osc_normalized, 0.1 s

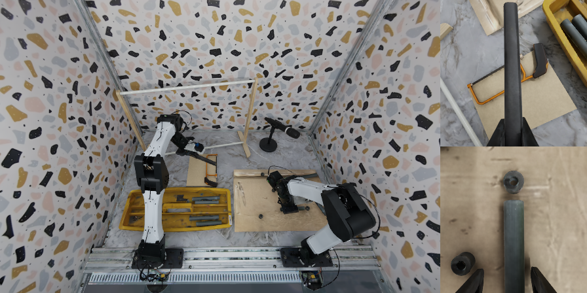R 213 -293 23, 3 -41 -91, -100 -4 -1, 46. L 427 171 157, -9 -55 -83, -88 44 -19, 14. Camera -125 66 894, 64 -2 -77, -1 -100 1

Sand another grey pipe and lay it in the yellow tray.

[0.000, 0.000, 0.000, 0.000, 0.000, 0.000, 0.01, 0.000, 0.000, 0.000, 0.000, 0.000, 0.000, 1.00]
